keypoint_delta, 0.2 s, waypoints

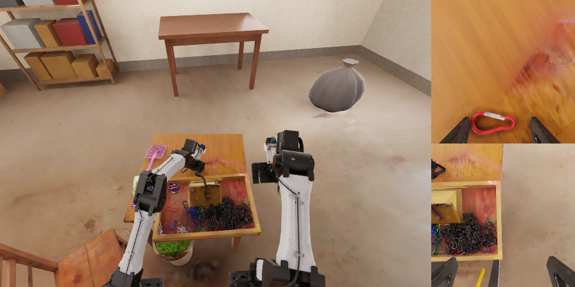R 188 574 400, -3 88 48, 100 1 4, 95. L -103 875 669, 24 87 43, 85 2 -52, 64. Camera 876, 0 72 70, 100 0 0

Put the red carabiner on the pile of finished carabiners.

R500500500 L499503500503502495494502499
